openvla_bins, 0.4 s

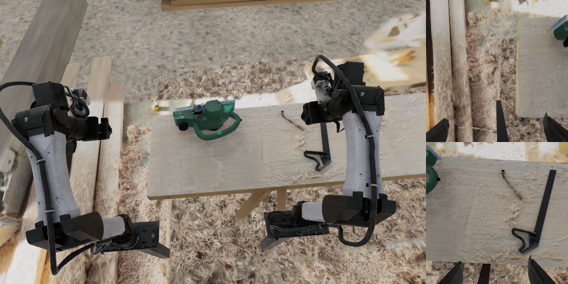R 324 -87 769, -4 3 100, 99 -14 4, 60. L -373 -32 747, 0 4 100, 100 -9 1, 92. Camera 932, -2 -50 -87

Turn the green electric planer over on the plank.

109 118 155 139 120 74 167 128 128 128 128 128 128 255
